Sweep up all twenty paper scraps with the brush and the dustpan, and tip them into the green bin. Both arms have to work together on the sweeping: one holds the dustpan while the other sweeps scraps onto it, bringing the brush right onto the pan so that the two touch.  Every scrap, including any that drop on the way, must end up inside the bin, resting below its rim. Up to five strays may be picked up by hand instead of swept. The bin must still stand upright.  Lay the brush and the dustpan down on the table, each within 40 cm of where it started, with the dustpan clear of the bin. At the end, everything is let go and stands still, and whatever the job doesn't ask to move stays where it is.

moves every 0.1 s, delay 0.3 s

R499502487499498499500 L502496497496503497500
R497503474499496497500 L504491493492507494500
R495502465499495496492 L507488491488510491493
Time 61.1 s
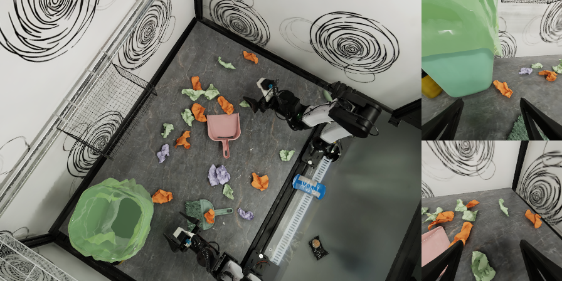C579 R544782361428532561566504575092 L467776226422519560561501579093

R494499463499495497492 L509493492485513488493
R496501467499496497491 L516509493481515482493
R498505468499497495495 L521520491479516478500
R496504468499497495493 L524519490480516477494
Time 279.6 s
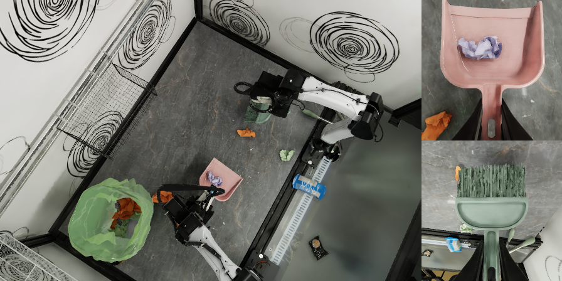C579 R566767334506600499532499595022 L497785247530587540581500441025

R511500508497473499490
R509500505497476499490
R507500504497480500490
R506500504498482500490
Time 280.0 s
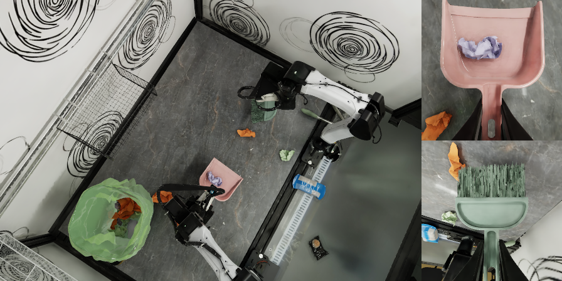C579 R571767341508600501505499600022 L497785247530587540581500441025

R505500504498484500490
R504500503498485501490
R502500501498489501490
R500501500498492500490
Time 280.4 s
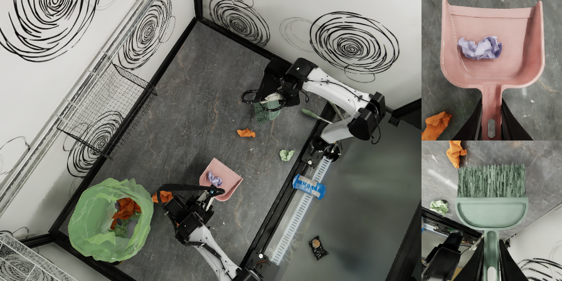C579 R573767344510600502489499599022 L497785247530587540581500441025

R498502500497494499490
R498502499497496499490
R498502498497497500490
R497501497497498501490
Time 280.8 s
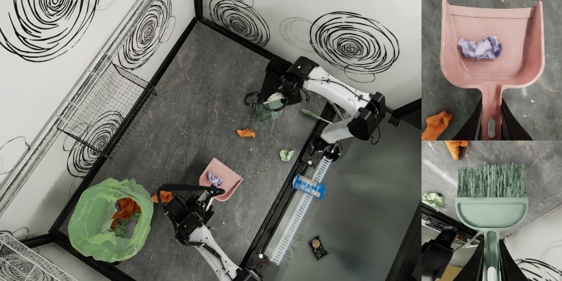C579 R575767346511599504479499598022 L497785247529587540581500441025

R497500497497498501490
R497500496497498501490
R498500496497498501490
R498500496497498501490
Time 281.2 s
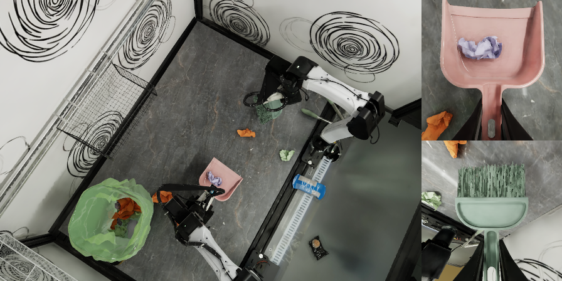C579 R575768347511599504478498598022 L497785248529587540581500441025

R497500496497498501490
R497500496497498501490
R497500496497498501490
R497500496497498501490
R498500496497498501490
R498500496497498501490
R498500497
R492500498498492501490 L501501513499500501490
R486500499498485502490 L502503525498501503490
R482499501498479503490 L505507536497502503490
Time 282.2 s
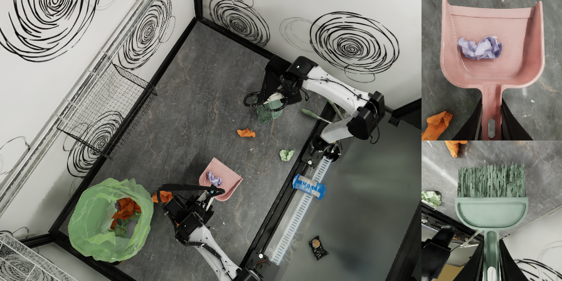C579 R575768347511599504477499597022 L497785248529587540581500441025

R479498502498475504490 L507517539495501502490
R478497502499474505490 L506523537493499501490
R478497501499473505490 L505523537494499502490
R479498501499472505490 L504519539495499503490
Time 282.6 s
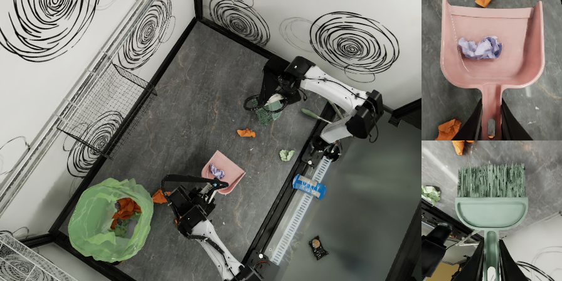C579 R573768347511599504465500594022 L499782256529586542578504437025

R478498501498472505490 L504518541496499504490
R481503500498474503490 L505519539495499504490
R483508498498476502490 L506521537494499504490
R487516497500482500490 L503531527489497508490
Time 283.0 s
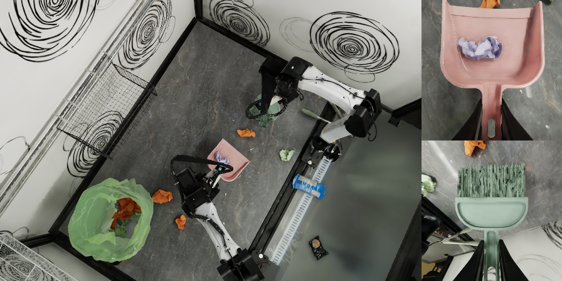C579 R568768348508600506443499582022 L503785269531587538576502435025

R490523497502488499490 L501541517485496511490
R492530494502493497490 L498548504485496511490
R491532492503496497490 L495551496486496510490
R483522488503498499490 L491539494490496508490
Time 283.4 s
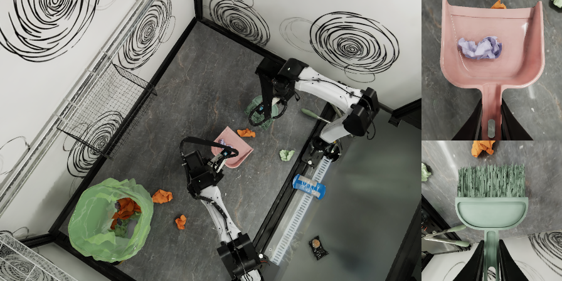C579 R564771348505600508428498569022 L507788282529589536574503433025

R477513483503500501490 L491529495493496507490
R473505478502502502490 L492522495495497505490
R474501473501503501490 L494521494495497504490
R474498472500504501490 L495520494495498503490
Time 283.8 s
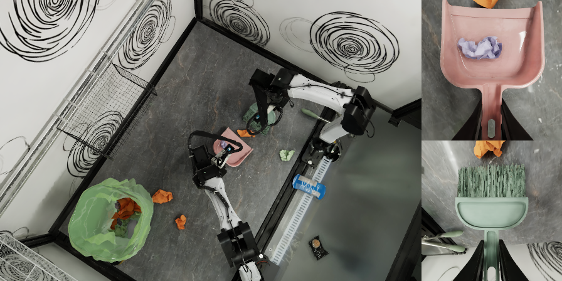C579 R561779344508599510423500564022 L508796283523593528574501433025

R473495472500504501490 L495520493495498503490
R478497475496504505490 L496521493495498503490
R479500475489503511490 L496520494495498503490
R477507471485503513490 L497520495496498502490
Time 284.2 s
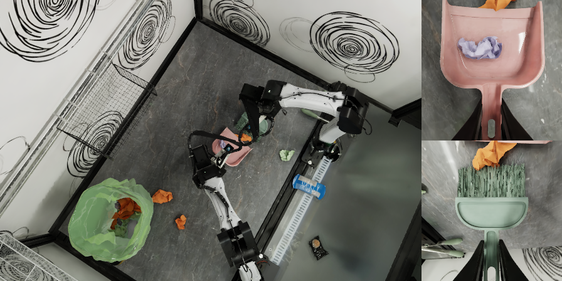C579 R554780336508599513422498562022 L507796283521594528575502434025

R472514465483503513490 L498520495496499502490
R467517460482502514490 L498520495496499502490
R462520455480501515490 L499520495496499502490
R464508462481499517490 L501519496496499502490
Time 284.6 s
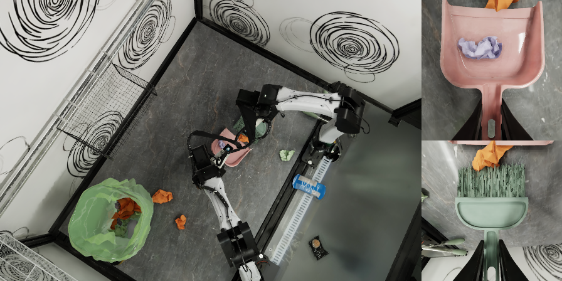C579 R553780334510598515424498564022 L506797283521594527575502434025

R467495468482497519490 L502518497496500502490
R473486475482497518490 L504516498497500501490
R479477482482497518490 L505514498498500500490
R486471489483496518490 L505512498
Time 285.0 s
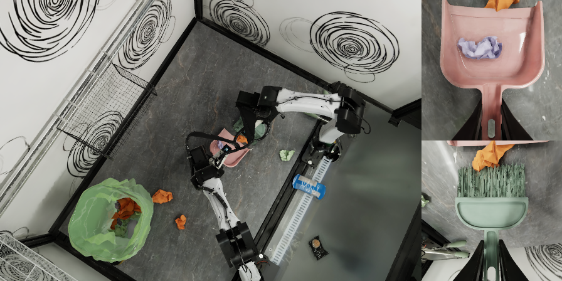C579 R552781333509599515426497567022 L505797282521594527576502435025

R491465495485496517490 L505510499500500499490
R496465500488496515490 L505509499
R504471505491496510490 L504507499
R509481504494496505490 L503505499
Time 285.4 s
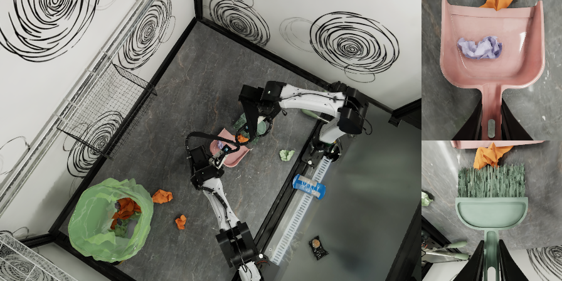C579 R553778335504600508426497568022 L505797282521594527576502435025

R511485504496496503490 L502505499500500500490
R509485504497496503490 L501505499
R507484504497497503490 L501504498
R506484505498497503490 L500504498
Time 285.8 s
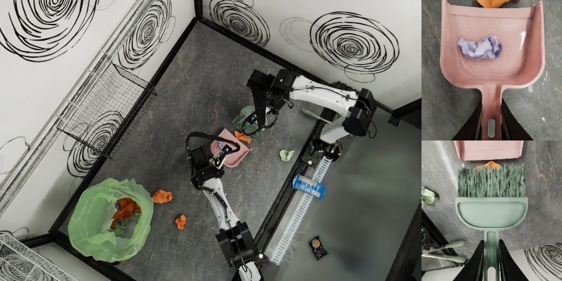C579 R554771338495600502426495567022 L506797282522594528576501435025

R505485502498497503490 L500504498
R503488499498498503490 L500504498
R501492498498498502490 L501506497
R500496498 L501509495498500500490
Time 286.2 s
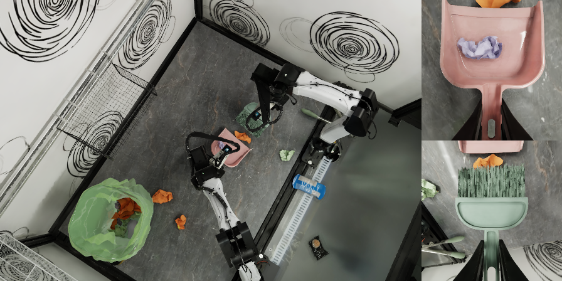C579 R557769341495600501425495566022 L506797282522593528576501435025

R499499499498499501490 L502511494
R499501499499500500490 L502511495497500499490
R499501498 L501510495
R499501498 L501509496
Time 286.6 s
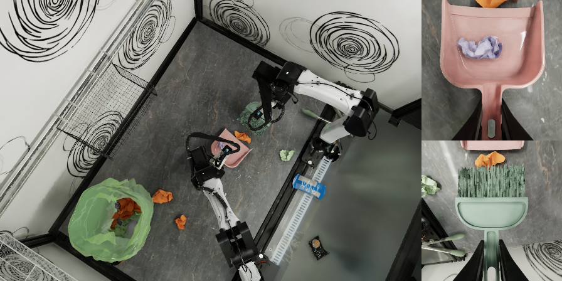C579 R558768342495600501424496565022 L506797282523593527576501435025

R500501498 L501509496
R500501498 L501509496
R500501498 L501509496
R500501498 L501509496
R500501498 L501509496
R500501498 L501509496
R500501498 L501509496
R499500498 L500508496
R499500498 L500506497
L499503499
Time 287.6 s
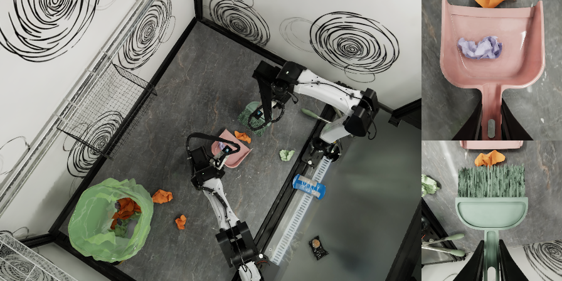C579 R558769342496600501424496565022 L507798282523593527576500435025

hold
hold
R504509504499500499490 L501498503498500503490
R510519509498500497490 L502495507497499505490
